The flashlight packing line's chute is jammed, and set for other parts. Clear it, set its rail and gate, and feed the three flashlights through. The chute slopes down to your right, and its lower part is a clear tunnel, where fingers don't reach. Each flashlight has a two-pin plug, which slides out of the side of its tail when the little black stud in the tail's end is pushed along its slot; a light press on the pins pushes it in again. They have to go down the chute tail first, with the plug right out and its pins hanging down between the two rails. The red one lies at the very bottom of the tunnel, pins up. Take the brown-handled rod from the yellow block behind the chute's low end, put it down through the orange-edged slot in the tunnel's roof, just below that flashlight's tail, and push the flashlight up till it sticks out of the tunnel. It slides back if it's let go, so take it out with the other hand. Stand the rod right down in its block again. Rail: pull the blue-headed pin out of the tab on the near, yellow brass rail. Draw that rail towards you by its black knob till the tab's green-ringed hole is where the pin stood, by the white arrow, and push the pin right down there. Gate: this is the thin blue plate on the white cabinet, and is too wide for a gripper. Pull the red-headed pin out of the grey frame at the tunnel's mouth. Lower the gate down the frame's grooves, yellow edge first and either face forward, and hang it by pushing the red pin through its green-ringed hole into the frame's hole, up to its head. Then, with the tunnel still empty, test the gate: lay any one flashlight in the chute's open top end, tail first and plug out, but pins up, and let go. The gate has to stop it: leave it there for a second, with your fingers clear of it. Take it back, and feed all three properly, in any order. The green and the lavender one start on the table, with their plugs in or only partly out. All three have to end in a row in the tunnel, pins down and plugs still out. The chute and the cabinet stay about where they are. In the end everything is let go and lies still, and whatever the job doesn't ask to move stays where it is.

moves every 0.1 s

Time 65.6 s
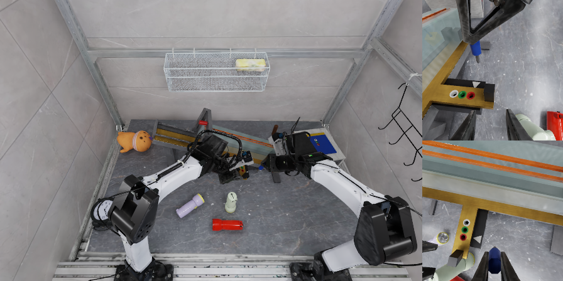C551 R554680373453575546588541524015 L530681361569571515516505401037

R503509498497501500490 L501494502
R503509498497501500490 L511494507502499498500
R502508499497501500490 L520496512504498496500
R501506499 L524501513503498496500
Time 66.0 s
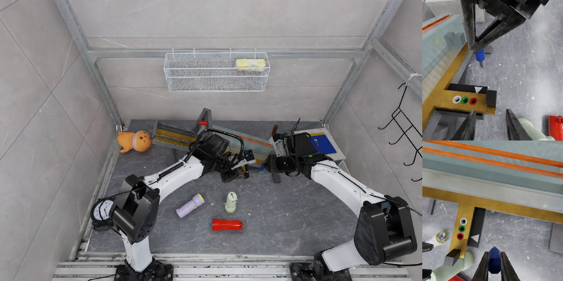C551 R555681373453576546588541523015 L533679362570570516516507402037

R500504500 L523510512502498497500
R500504499 L518513511
R500504499 L516510511
R500504499 L512503509502498498500
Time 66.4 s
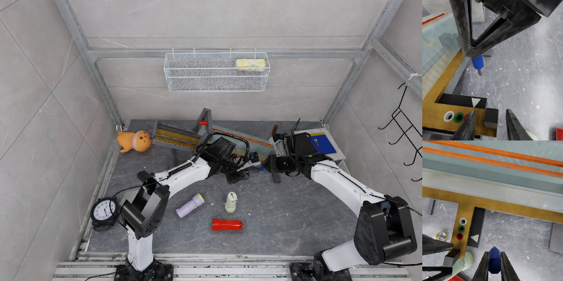C551 R555682373453576546588541523015 L538684363570570516516506402037

R500504499 L508498508502499498500
R500503500 L505496507502499498464
R499503500 L504497507502499498464
R499502500 L503499507502499498486
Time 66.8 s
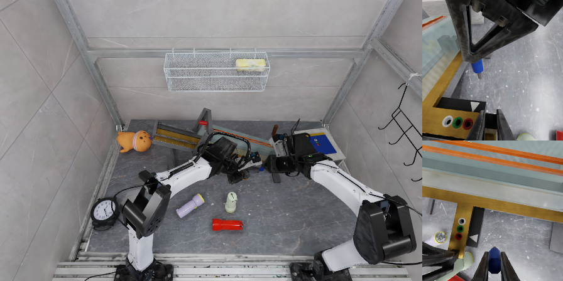C551 R555682372453576545588541522015 L539684363570569516516506401015

L503498508502498499486
L503498508502498499486
L501501503
L499504497501498500490
L499504497
L499504494
L499504492
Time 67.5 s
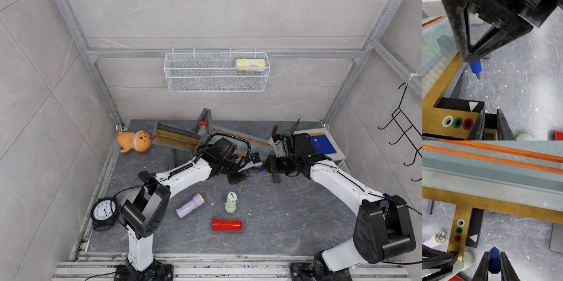C551 R555683372453576545588541522015 L539684362571569516516506401016

L500504490
L500504490
L499504493
L500503498501499500490
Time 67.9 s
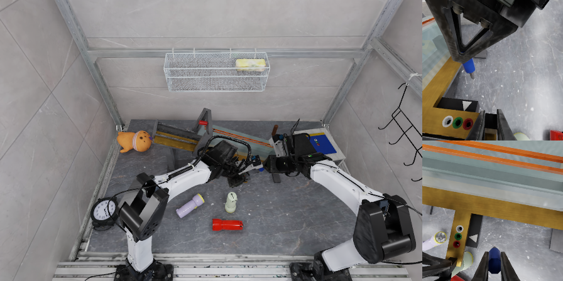C551 R555683372453576545588541522015 L539684359571569516516506401016

L501501502501500500490
L501502503
L501501503
L500504502500500501490
L499507501
L499508500500499502490
L499508500
L499508501
L499508501
L498508501
L499508501
L499508500
L499508501
L499508501
L498508501
L499508501
L499508501
L499508500
L499508501
L498512501500499502522
L497516501500498503522
L488507495498500503518
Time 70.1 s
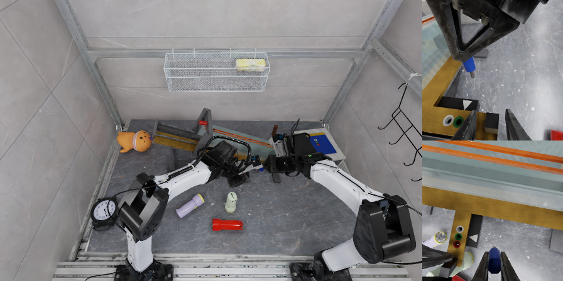C551 R555682372453576545588541522015 L539685359570570516516507402036

L480498489497502502500
L474488488497502502500
L472477487
R495496500500503500490 L475464486497498496508
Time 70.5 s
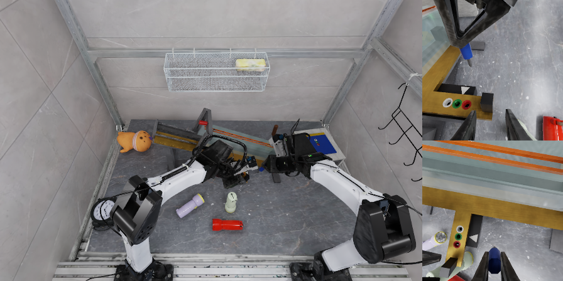C551 R555682373453576545588542522015 L533682357568572515516505401038

R490492499500505500490 L478460481493495493508
R486489500500507500490 L481460477489492491505
R485487500501508500490 L481461477486490490500
R487485500501510500490 L481462478485489490500
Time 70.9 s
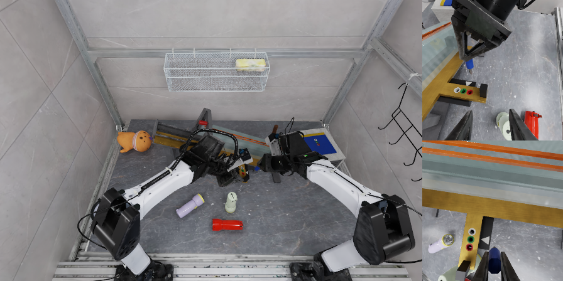C551 R550680372454576546588543518015 L528668353573566517524498403044

R489485501501511499490 L481464479484488490500
R488483501502512499490 L481464481483487490500
R488481502502513500490 L480462483483486489500
R491484501502512499490 L482468488485488490500
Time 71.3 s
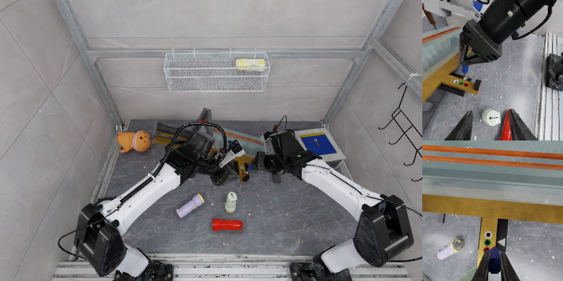C551 R543676371456576549589544512015 L523656348577562518535483408044

R494491502502511499490 L481465493484487488500
R495499502502510499490 L480462497483485486500
R497506502501508499490 L479457505484484482500
R498509503502506499490 L479454510486483480500
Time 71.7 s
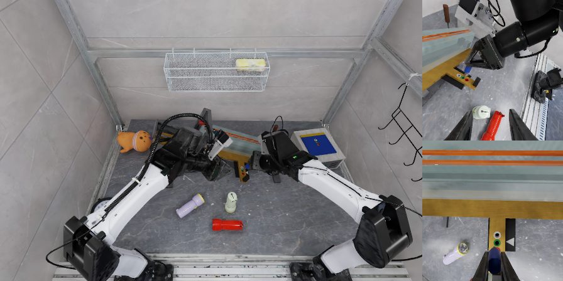C551 R540675371459575551589545506015 L516647349580556523547465419044

R501509504502504498490 L479456514486484479500
R503509503502503498490 L480457516487484479500
R503508502501503498490 L480460515486485480500
R503507502501502498490 L479461513486485480500
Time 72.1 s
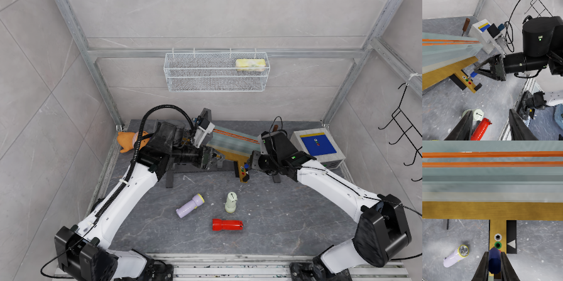C551 R540675371459575552589545505015 L508639355583547530554445437044

R503507501501502498490 L479462513487485481500
R503507501502502497490 L478463514487485481500
R503507501502502498490 L478470520486485481500
R503507501502502498490 L478476525486485481500
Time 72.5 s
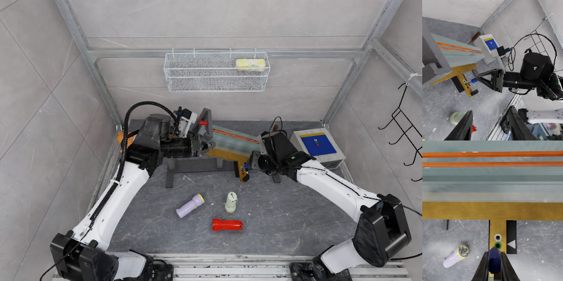C551 R540675372459575552589545505015 L501633361583539539554428457044

R503507501501502498490 L479486531486485482500
R504506501501502498490 L480494536486486483500
R504506501501502498490 L487499530489490487500
R503506501501502498490 L487505532490491488500
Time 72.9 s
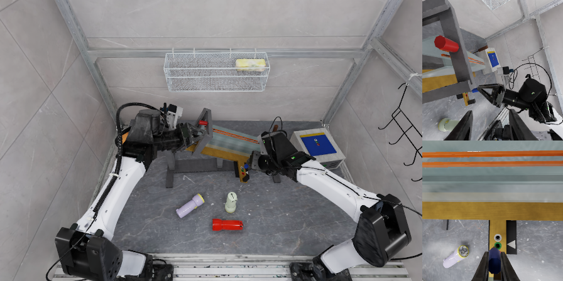C551 R540675372459575552589545505015 L494633371581535546549416478044

R504506501501502498490 L487507533491491488500
R504506501501502497490 L485509536491491488500
R504506501501502497490 L485510535492491490500
R504506501501502498490 L488507530494492491500
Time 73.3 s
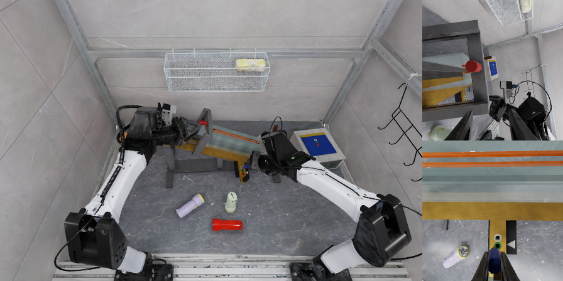C551 R540675372459575552589545505015 L490637381579533551543410492044

R503506501501502498490 L491502525496494492500
R503506501501502498490 L492497521498495493500
R503506501501502498490 L492496519499495494500
R503506501501502497490 L493494516501496495500
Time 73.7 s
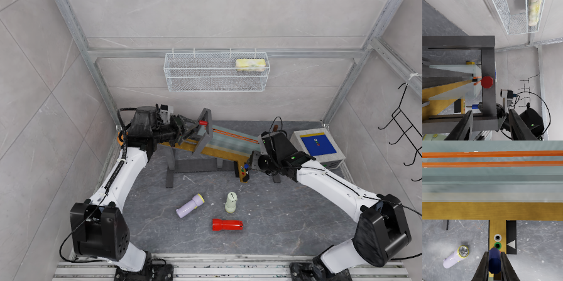C551 R540675372459575552589545505015 L488639387578532554538408500044

R503506501501501498490 L494491515502497496500
R503506501501501497490 L494491514502497496500
R503506501501502498490 L495492512502498497500
R503506501501502498490 L496493509503498498500
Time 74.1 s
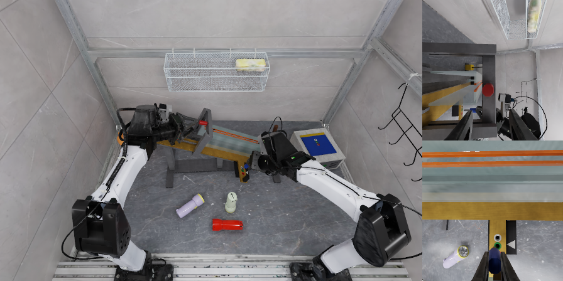C551 R540675372460575552589545505015 L487639389577531555536407503044

R503506501501502498490 L497493507503499499500
R503505501501501498490 L497494504
R503506501502501498490 L497497502502499500500
R503505501 L497498501
R503505501 L497498502
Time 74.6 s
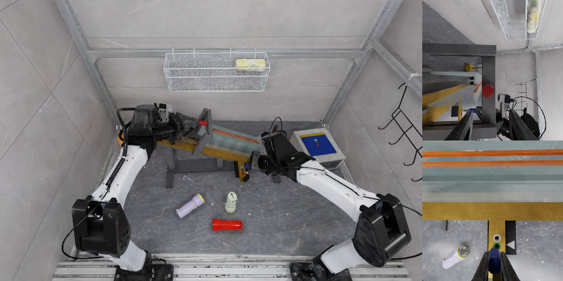C551 R540676372460575552589545504015 L487639389577531555535407503044

R503504501 L497498501
R503504501 L497498502
R503504500 L497498502
R503504500 L497498501
R503504500 L497498502
R503504500 L497498502
R503504500 L497498502
R503504500 L497498502
R503503500 L497498502
R503503500 L497498501
R502502500 L497498501
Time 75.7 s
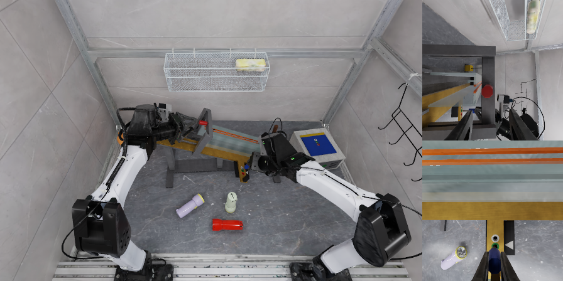C551 R540677372460575553590544504015 L486639390577531556535406502044

L498499501
hold
hold
R501502500
R500504500501501498490
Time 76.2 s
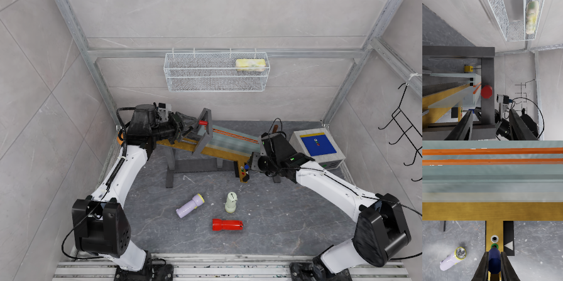C551 R540677372461575553590544504015 L486639390577530556535406502044

R499505500
R499504501
R499506501
R500507501501501499490
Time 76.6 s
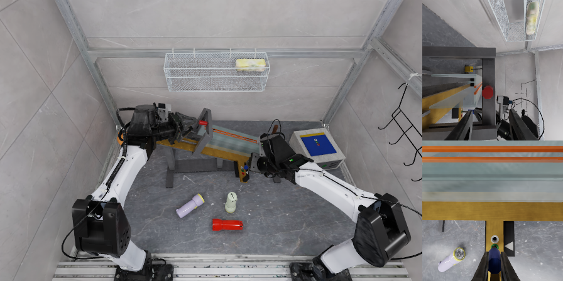C551 R540678372462575554590543504015 L486639390577530556535406502044

R499508501
R498508501501501498490
R497510501
R497511501
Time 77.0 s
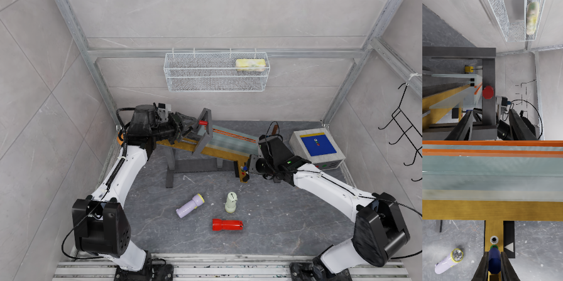C551 R539680371463575555591541505015 L486639390577530556535406502044

R497512501
R497511502
R496512501
R496512501
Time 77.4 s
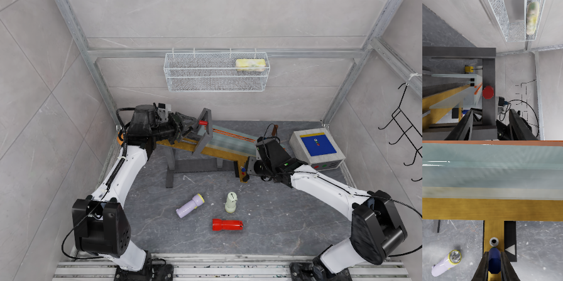C551 R538682371463575555591541505015 L486639390577530556535407502044

R497510501
R499507501
R500506500
R500506500
R500507500
R499507500
R500506500
R500506500
R500506500
R500507500
R499506500
R500506500
R500506500
R500506500
R499509500499501500521
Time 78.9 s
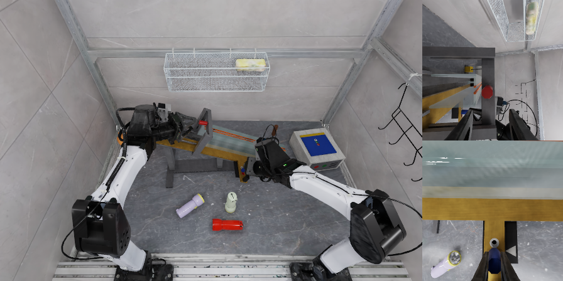C551 R537683372463575555591541505016 L486639390577530556535406501044

R499513500498501500521
R503497494498500500518
R509478488498498500500
R512465482
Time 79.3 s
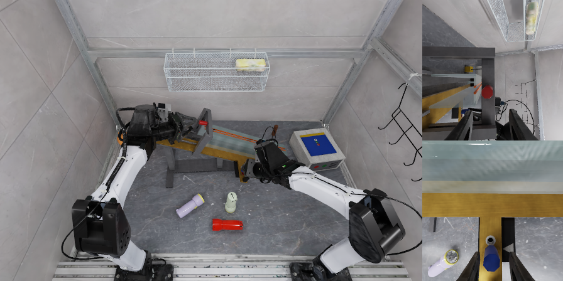C551 R538684370464577553592540504035 L486639390577530556535406501044

R513455479500497502500
R523463492501496500534
R534479503501496497534
R542494512499497494518
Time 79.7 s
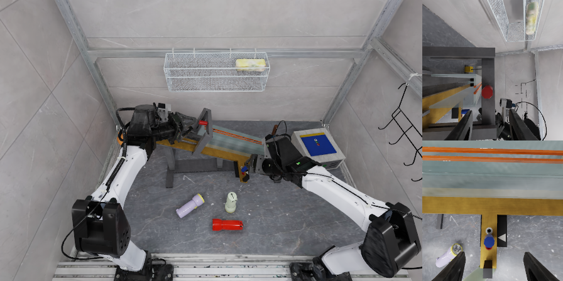C551 R546675369464575555592540505068 L486639390577530556535406501044

R542500512499496493500
R538499512500494494500
R536498514500493494500
R536498516500493494500
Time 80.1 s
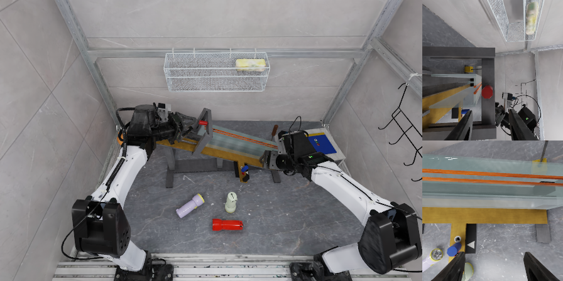C551 R560677375470578555594533504068 L486639390577530556535406501044

R535497517500493494500
R535497516500493495500
R534497517501493495500
R534497518501493495500
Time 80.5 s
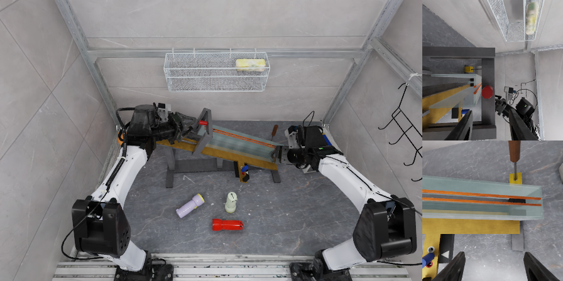C551 R573678381474579556596527506068 L486639390577530556535406501044

R533497519501493495500
R533497521501493495500
R533497522501493496500
R532497522501493496500
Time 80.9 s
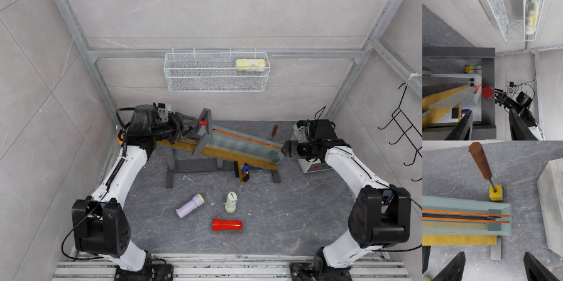C551 R586679389478580557597521508068 L486639390577530556535406501044

R531498523500493496500
R530498524500493496500
R529498525500494496500
R530498525500494497500
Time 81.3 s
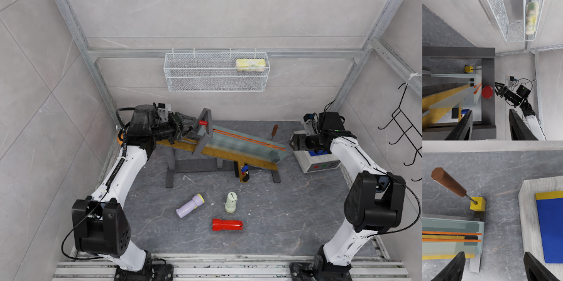C551 R597679399481580557598515511068 L486639390577530556535406501044

R530499525500495497500
R530499525500495497500
R529500525499495497500
R529500525499495497500
